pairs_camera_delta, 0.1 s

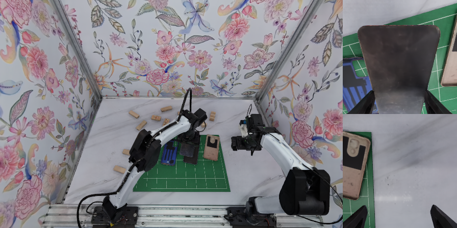R 359 167 888, 0 38 93, 100 -1 0, 86. L 94 160 944, 7 58 81, 97 16 -20, 71. Camera 897, 0 -64 -77

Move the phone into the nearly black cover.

R: position x=+0 y=+0 z=+0 rotation rx=+0.0 ry=+0.0 rz=+0.1 grip=-1 | L: position x=+26 y=+20 z=-3 rotation rx=-2.6 ry=-2.1 rz=-0.6 grip=-3
